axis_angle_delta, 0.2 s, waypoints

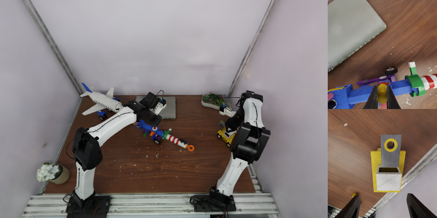R 359 -453 135, 2 5 -100, 59 -81 -3, 68. L 393 -22 165, 38 -32 -87, -65 -76 0, 14. Camera -120 -53 896, 63 -1 -78, -1 -100 1

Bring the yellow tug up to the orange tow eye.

right position: -0.7 -1.7 -0.2; rotation: -0.97 0.17 -0.17 3.1; gripper: 6.9
left position: 0.0 0.0 0.0; gripper: 1.3
